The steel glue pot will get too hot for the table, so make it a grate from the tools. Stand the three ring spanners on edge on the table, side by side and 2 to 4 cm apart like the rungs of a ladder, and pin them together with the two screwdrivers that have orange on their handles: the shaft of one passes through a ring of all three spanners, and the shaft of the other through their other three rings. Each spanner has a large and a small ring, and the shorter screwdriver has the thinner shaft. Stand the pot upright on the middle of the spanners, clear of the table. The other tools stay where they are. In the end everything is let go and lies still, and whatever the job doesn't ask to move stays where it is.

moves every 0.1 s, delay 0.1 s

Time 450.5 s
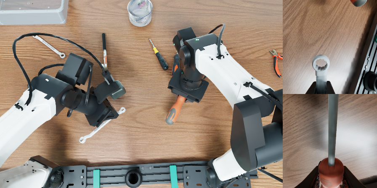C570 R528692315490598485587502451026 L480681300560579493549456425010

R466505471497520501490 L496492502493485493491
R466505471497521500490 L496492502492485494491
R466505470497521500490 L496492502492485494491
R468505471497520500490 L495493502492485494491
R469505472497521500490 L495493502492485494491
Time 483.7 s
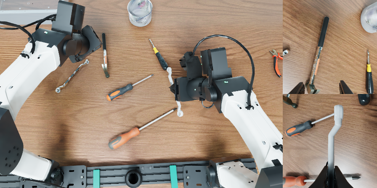C570 R522685323446579530584548526008 L458676358515585550583462540036

R502498510505493489492 L450512519498487514500
R502497510504495491492 L460512512497490511500
R501498509505495491492 L460512511497490512500
R502498509505495490492 L457511513497489512500
R502498509505494489492 L450512516497487514500
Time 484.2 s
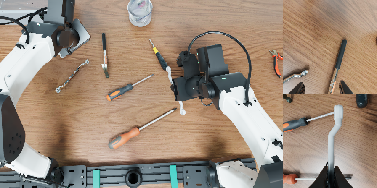C570 R522685324452583529586538534008 L446677365501586552581469549036

R502498509504495491492 L460512509497489511500
R502498509504495490492 L460512509497489512500
R502498509504494489492 L457511512497488512500
R502498510505493488492 L450511516497486514500
R502497510505495491492 L460511509497489511500
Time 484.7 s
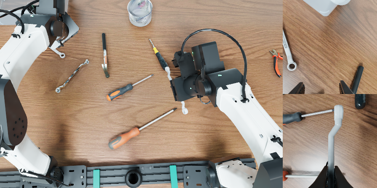C570 R523685325458586528586528542008 L433678372486585551578478559036

R503498509505495491492 L460511508497489512505
R503498509505495490492 L457510511497489512505
R502498510505494488492 L449511515497486514500
R502498509504496491492 L459511508497489511500
R502498509504496491492 L461511506497489511500
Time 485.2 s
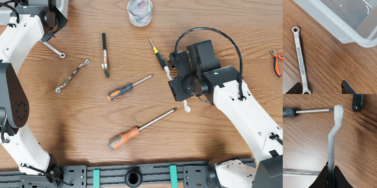C570 R524686326465589529585518549008 L419680379470582548572486568041

R503497509504496491492 L463509508497490511500
R502497509504496492492 L461510510497489511500
R502497509504497492492 L463511506497490510500
R501498508503497493492 L468511503497491509500
R501497508503497494492 L474513501497493508500
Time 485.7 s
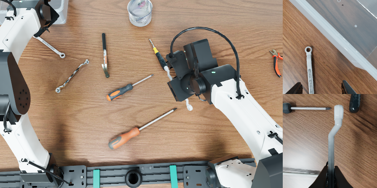C570 R525686327470591530583510554008 L409681384459579545566492575041

R501497508502498494492 L479515500497494507500
R500497507502498495492 L482517497496495505500
R500497508503499495492 L484517497496495505500
R500497507503499495492 L484516498497495505500
R500497507503499495492 L484517498497495505500
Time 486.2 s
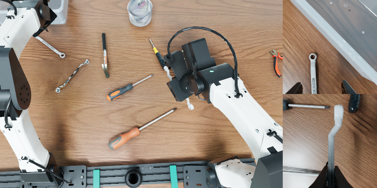C570 R525686327473591530582506557008 L405684385455578544564494576041

R501497507502499496492 L484516497497495504500
R501498504501499497492 L485515495497495504500
R501499503 L486512495497496504500
R500499502 L488511494497496503500
L488512493496496503500
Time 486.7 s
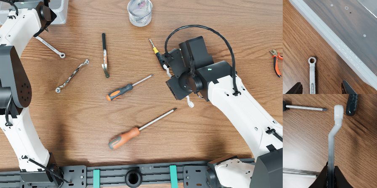C570 R525685328475592531581502558008 L404685386454577544563494577041

L488512493496496503500
L488512493496496503500
L490511494496497503500
L494508495497498502500
L498504496
